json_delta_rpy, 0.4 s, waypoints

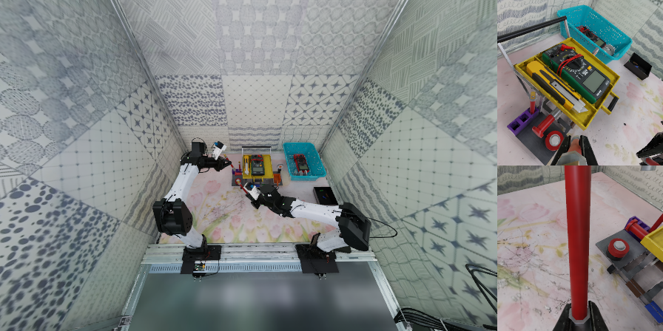R 259 55 167, 51 70 -50, 83 -55 8, 14. L 405 165 280, 38 -80 -46, -76 -56 33, 10. Camera -113 57 887, 63 -1 -77, -1 -100 0

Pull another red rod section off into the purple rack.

{"right": {"position": {"x": -0.2, "y": 0.1, "z": 0.2}, "rotation": {"roll": 0.0, "pitch": -0.1, "yaw": 0.1}, "grip": 0.00}, "left": {"position": {"x": 97.2, "y": -1.6, "z": -112.7}, "rotation": {"roll": 2.0, "pitch": -8.9, "yaw": -1.4}, "grip": 0.00}}
